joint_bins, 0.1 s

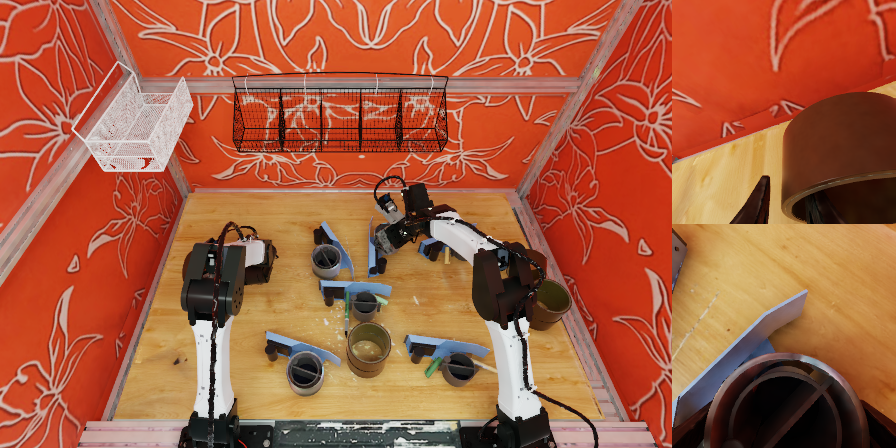R joints 18 134 108 -33 -14 -18, 532 -90 45, 40 38 -83, 65 -76 -3, 93. L joints -6 129 80 -60 -76 -87, 367 434 63, 1 97 -24, 92 -10 -37, 26. Camera -126 68 894, 64 0 -77, 0 -100 0

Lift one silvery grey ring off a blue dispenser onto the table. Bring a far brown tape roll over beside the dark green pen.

128 128 128 128 128 128 145 128 128 128 129 128 129 0
